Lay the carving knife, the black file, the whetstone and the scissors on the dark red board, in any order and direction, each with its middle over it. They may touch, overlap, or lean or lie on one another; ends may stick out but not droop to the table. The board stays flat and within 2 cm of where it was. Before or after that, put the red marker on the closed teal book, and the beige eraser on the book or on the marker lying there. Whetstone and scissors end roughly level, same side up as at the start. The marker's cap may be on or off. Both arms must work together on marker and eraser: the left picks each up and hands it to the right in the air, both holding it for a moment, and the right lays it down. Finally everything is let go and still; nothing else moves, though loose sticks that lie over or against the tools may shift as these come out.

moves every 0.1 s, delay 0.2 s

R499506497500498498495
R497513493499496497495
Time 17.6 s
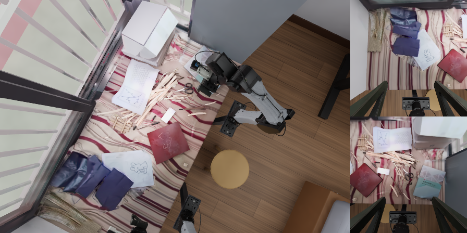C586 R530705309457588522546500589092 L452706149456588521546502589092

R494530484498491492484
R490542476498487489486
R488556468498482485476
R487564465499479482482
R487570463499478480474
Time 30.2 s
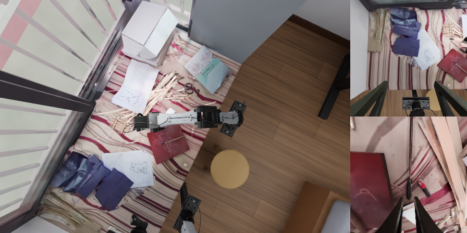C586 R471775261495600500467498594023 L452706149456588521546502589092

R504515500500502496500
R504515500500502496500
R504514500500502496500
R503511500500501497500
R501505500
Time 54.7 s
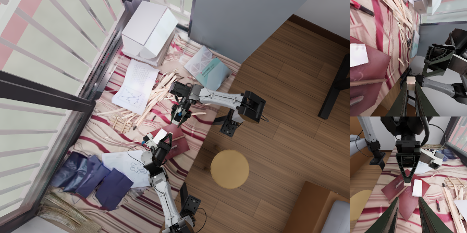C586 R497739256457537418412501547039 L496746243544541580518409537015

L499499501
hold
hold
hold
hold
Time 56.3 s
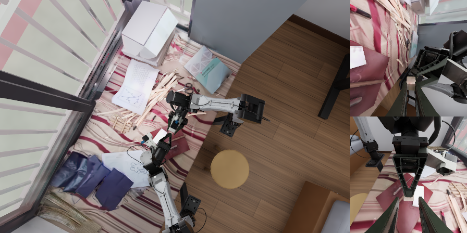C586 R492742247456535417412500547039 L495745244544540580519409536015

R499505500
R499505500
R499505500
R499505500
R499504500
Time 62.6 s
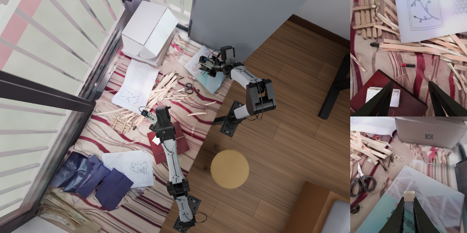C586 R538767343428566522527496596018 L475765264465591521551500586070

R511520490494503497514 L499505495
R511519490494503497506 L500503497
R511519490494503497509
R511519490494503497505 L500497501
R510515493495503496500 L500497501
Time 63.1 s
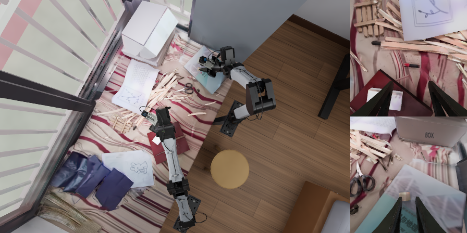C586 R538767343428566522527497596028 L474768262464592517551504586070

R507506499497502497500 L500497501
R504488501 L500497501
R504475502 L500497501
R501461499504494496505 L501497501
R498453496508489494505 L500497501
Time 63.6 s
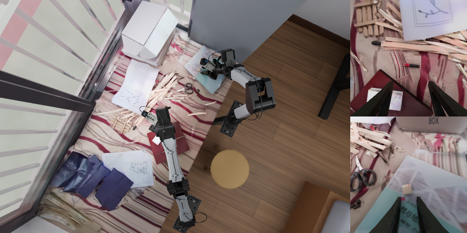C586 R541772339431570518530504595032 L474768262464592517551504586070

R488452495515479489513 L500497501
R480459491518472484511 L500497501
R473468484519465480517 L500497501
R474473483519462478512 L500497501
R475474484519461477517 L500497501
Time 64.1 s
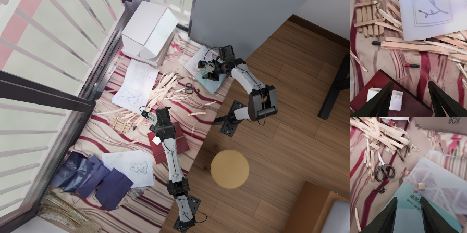C586 R539763331441581504512504599050 L474768262464592517551504586070

R474477485519461476511 L500497501
R474482484517462475516 L500498501
R476485483516462475512 L501498501
R479488487515466478514 L501498501
R480490490514469481509 L500498501
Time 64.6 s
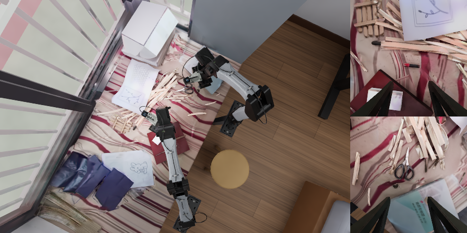C586 R526756318472596492460496592077 L474768262464592517551504586070

R485498495511477486506 L500498500
R488506499509483491500 L500498501
R493510503506490495500 L500498500
R494512503504494498500 L500498500
R495510502503495500500 L500498500
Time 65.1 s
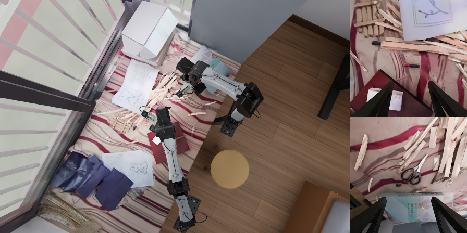C586 R520759311496600496433501575090 L474768262464592517551504586070

R499510497501496499500
R500506496501496498500
R499504496501496499500
R498502496501496499500
R498501496500496499500
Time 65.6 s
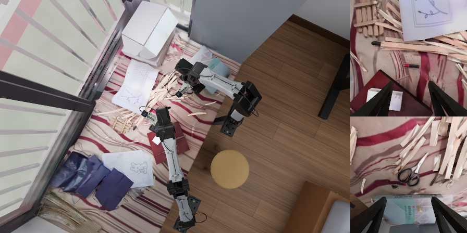C586 R519762312497600499432499574090 L474768262464592518551503586070

R498500496500496499500
R498500496500496499500 L501498500
R499500497500497499500 L501497500
R499500498 L500497501
L500497501
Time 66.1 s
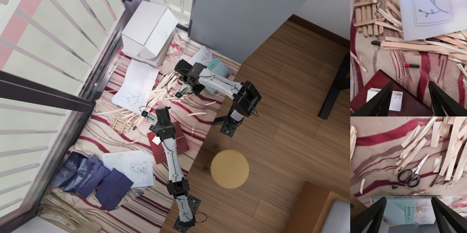C586 R519763312497600499431499572090 L474768262464592517551504586070

L500498501
L500498501
L500498501
L500498501
L500498501
L500498501
L500498501
L500498501
R499505500 L497506503500503500500
R500513499 L493514506500506500500
R501525497 L491525509500509501500
R505535493499499499500 L488537505497511501500
R507534492498499497500 L489542498494508500500
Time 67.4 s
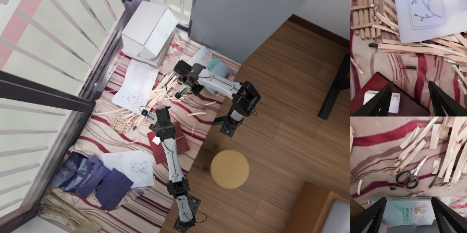C586 R517764312496600500430497571090 L474768265464591522553500585070

R507527493498500497500 L491540496493506499500
R505521496 L494539496493504499500
R505519497 L496542496492503499500
R506517496 L497542495492502499500
R506515496 L497540495492502499500
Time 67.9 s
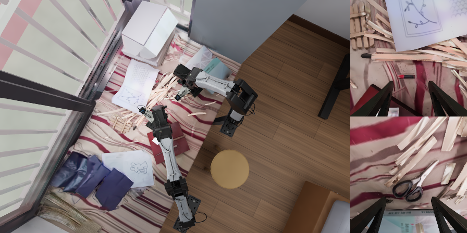C586 R517774311496600500429497570090 L470771268464589527558498582070

R506510496 L497535495493502499500
R505507496 L497531496494502499500
R505505496 L498530496495501499500
R505505496 L498531496495501499500
R505505497 L498528495494501499500
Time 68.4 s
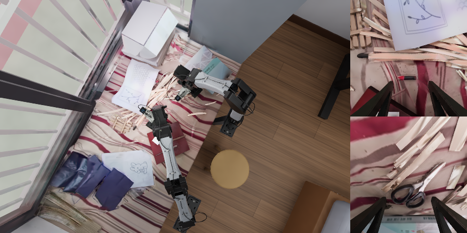C586 R518777311497600500429498570090 L470774268465590526559500581070

R505505497 L500523494495501499500
R504504498 L500512496497501499500
R502502499 L501501498
R501501500
R501501500
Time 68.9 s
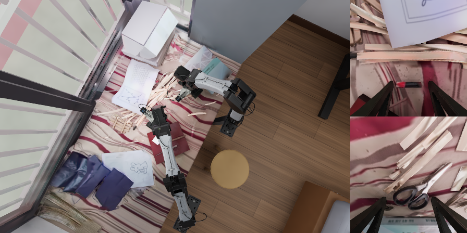C586 R519778310498600499429499570090 L470781267466591522560503580070

hold
hold
hold
hold
R499499501500500500468 L500499499500500500466
R498498501500500500468 L500499499500500500466
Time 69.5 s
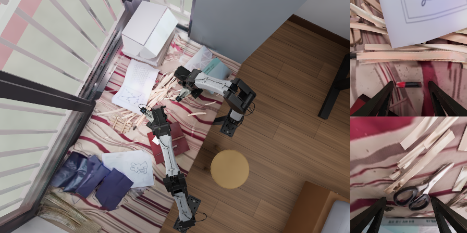C586 R519779310498600499429499570090 L470781267466591522560503580070

R497497502500500501484 L501499500500500500484
R497497502500500501492 L501499500500500500491
R497497502500500501492 L501499500500500500491
R497497502500500501492 L501499500500500500491
R497497502
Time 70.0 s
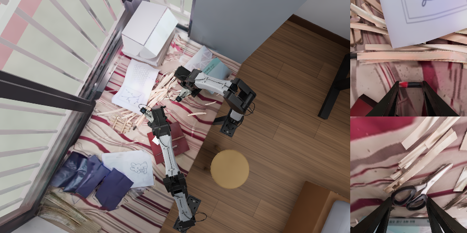C586 R519779310498600499429500570067 L469781267466591522560503580046

R497497502
R496497503
R496497503
R496497503
R496497502
R497498502
R498498501
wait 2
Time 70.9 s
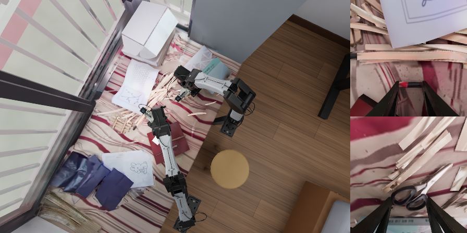C586 R518778310498600499429499570067 L469781267466591522560503580046

hold
R497497501 L499496501
R496494502 L499493502
R496483502 L500482502
R499476500 L501472504503501501490
R497470490500497500490 L501462496509506502490
R494465480501495501490 L502453486513512504490
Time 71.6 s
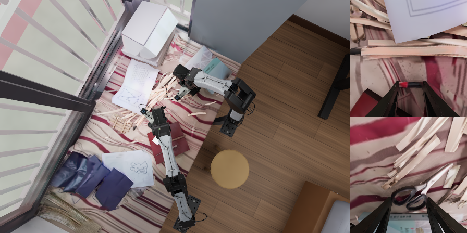C586 R517775311498600499429500570067 L470781264467593518560506580046

R487468460502491503490 L503445468517522505490
R479472447503488505490 L499444459520529507490
R476481436502486504490 L498455448520535507490
R478489430501486502490 L500467445518539508490
R478492428501486501490 L505474445518543508490
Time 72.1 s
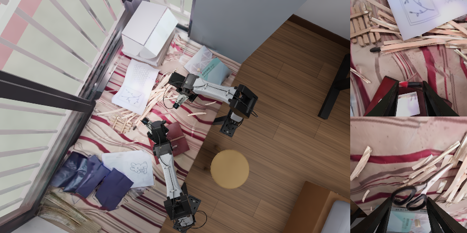C586 R512766297499600498420500560067 L472768252470585543574493567046

R478492428501486502490 L509473449520545508490
R476493430501486502490 L511469452522547509490
R477498431501487500490 L513466454525548510490
R481506440501489499490 L516464454527549510490
R484511449501491499490 L517462453529550511490
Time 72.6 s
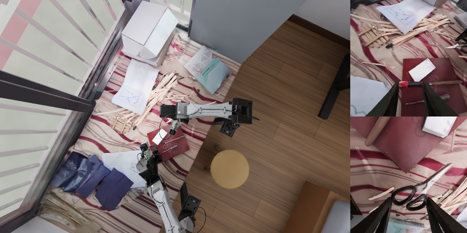C586 R502763265496600498407497537067 L469760224490570570595486527046

R490518468501495499490 L518462458529548511490
R494524480501497499490 L515461464532545513490
R498525492 L506459482532535516490
R502524497 L494463495531526519490
R508520499 L492473503524517517490
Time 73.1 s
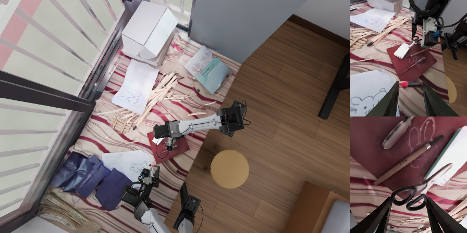C586 R495769248497600497403498526067 L474754200531554578595480477046

R512519500502500496490 L490481507518510514490
R513515500502500496508 L490486508513506510490
R512512500502500496500 L491489507509503506490
R512511500502500496514 L490490507507502504490
R512511500502500496505 L490491506506501503490
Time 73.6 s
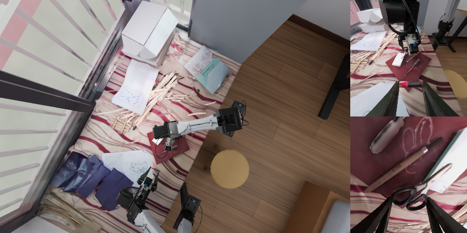C586 R494772247495600497404496526067 L475749198539543582591498458046

R511511500502499497509 L492492505504501502490
R509509501501499497505 L496495503
R504502501501500498505 L498498502
R499496501
R498484501
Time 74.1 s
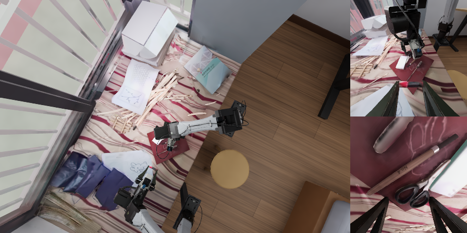C586 R496774247498600498403499526080 L472746200539540583590503456046

R495471500
R492459500496505501500
R490452501492510502500
R492455503484519500492 L502500505
R492457504478527499492 L505500511
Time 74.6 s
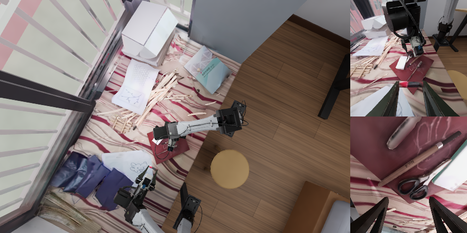C586 R498769247505600498404505527081 L472746200539539583590503456046

R491460506474533498489 L514500526
R491461502471536497493 L526502538498499496490
R491461500469537496490 L539504548495498492490
R492461499468537495493 L542504552492496489490
R491460499468537495490 L542506555489495488490
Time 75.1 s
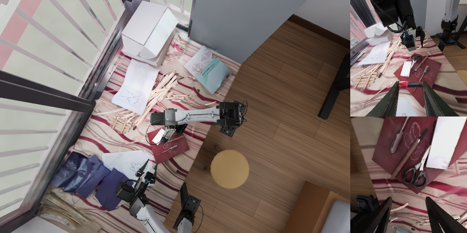C586 R499761253511595472421525556066 L474745211538536585588515455046

R491459499468538495493 L539508556489493488490
R492459500468538494490 L531513553489492490490
R496459501468538493493 L524513551490491492490
R498459501468538492490 L513507540492492495490
R498458502468538493493 L507502530495492498490
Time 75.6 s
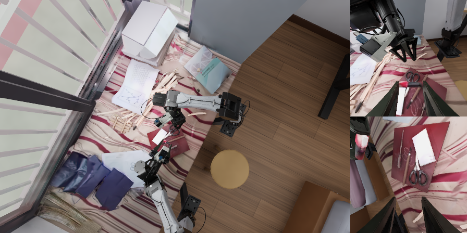C586 R498754258500579438460557572050 L491746235543536583587508451046

R497458503468538493490 L500501517497493499490
R497458504467538492493 L499500510498495500490
R496461501470534492492 L498500506499496500490
R496464497472530492495 L499499505499497501490
R495472490477522493500 L500500505499497501490
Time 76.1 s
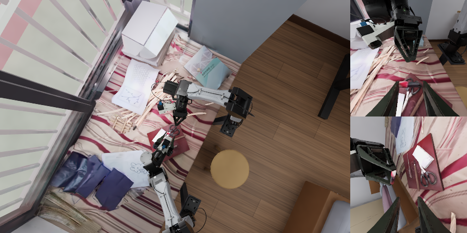C586 R499748261473555421501582557035 L495747243541539582589502455046

R496478485481516492500 L500500505
R498484486486509493500 L500500504
R501487486490505494500 L499500502
R502486490494502498500 L499499501
R503485494496501501500
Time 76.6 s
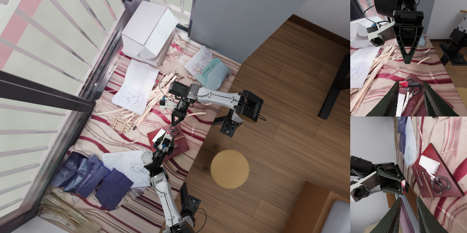C586 R496746259456542421518591538031 L494747244539540583590502457046

R502484497498500503500
R502484497498499504500
R502484497499499505500
R502484497499499505500
R502486498499499505500
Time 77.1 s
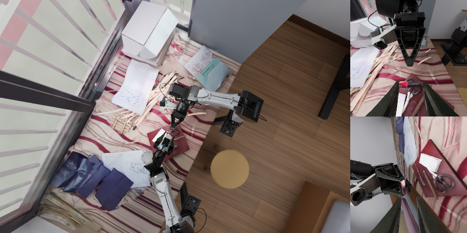C586 R497747258456542420524591535031 L494747244538540583591502458046

R501491498499499503500
R500496499
hold
hold
hold
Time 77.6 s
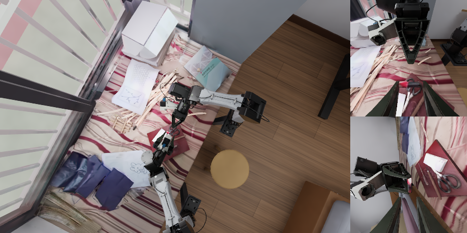C586 R497743257455539420520592534031 L494747244538540583591502458046

hold
R497501496
R494503491
R492507485500499501500
R493513481
R495515482499501495500
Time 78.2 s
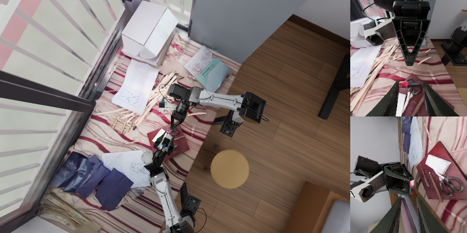C586 R495742255455538419515593535031 L494747244538540583591502458046

R495516485499503492500
R496516490499504492500
R496516493500504492500
R499516495500503493500
R500515495501502494500 L503499500
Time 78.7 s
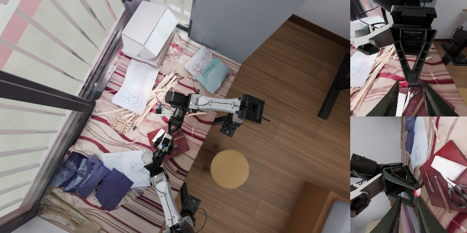C586 R492743249455536418513593534031 L494747244537541583591502459046

R502515495501501494500 L504499500
R502514496501501495500 L504498500
R502514496501500495500 L504498500
R502514496501500495500 L504498500
R502514496501500496500 L503498500
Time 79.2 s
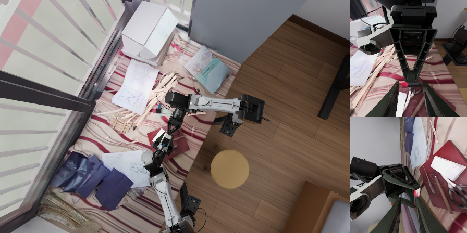C586 R491744249454536419515593533031 L493747244536541584591502459046

R502513496501500496500 L503498500
R502513496501500496500 L503497500
R502512497501500496500 L503497500
R502512497501500496500 L503497500
R502512497501500497500 L503497500
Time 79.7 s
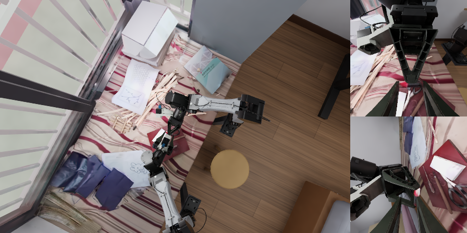C586 R491744248454536419516593533031 L493748244537542583591501459046

R502512497501500496500 L503497500
R502512497501500496500 L503497500
R501511497501500496500 L503496500
R501511497501500496500 L503496500
R501511497501500497500 L503496500
R501511497501500497500 L503497500
R502511496501500496500 L503496500
R503510499501500496500 L503496500
R504509501501500497500 L503496500
R506507505501500497506 L503496500
R507505509501500497507 L502496501
R505503511501500499510 L501497501
R500498514502501503506 L494502499499497501490
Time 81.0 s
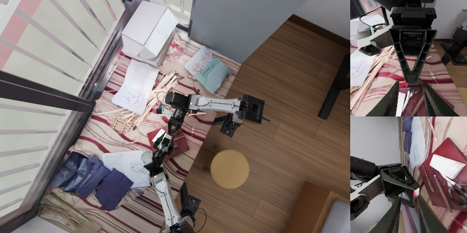C586 R493745248456538418518593533035 L495747244539540583590501457046

R497496513501501504500 L490503500498496502490
R495495513501502504500 L490503500498496502490
R494494512501502503500 L490503500498496502490
R495494512500502503500 L492502501499496502490
R494494512500502503500 L494501501500497502490
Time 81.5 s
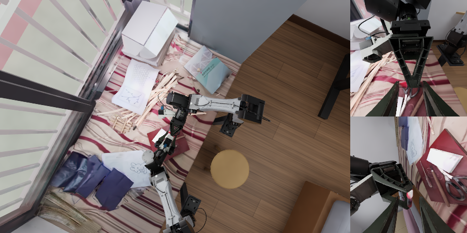C586 R495747248459539418520592534042 L497747244542539582589501454046

R493493512500502503500 L496501500
R494494509500502503500 L498500500
R495495505
R497497503
R497497502
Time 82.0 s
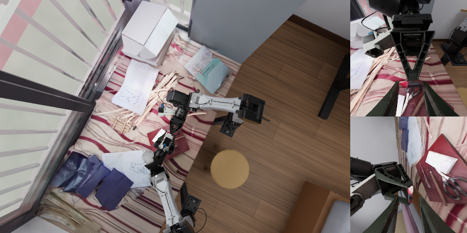C586 R495746250457539419519592534042 L495747244539540583590502457046

R498498501
hold
hold
hold
hold
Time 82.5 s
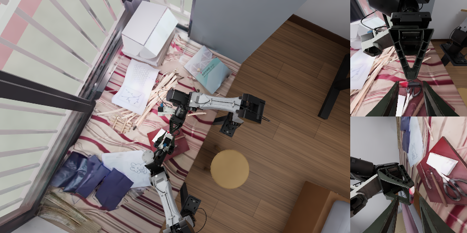C586 R494745251456538419518592534042 L495747244539540583590503457046

hold
R500504498
R500507496
R501511492 L501501498
R503517487499500495500 L501501498
R506520486499500493500 L501502499
R508522485499500491500 L501503499
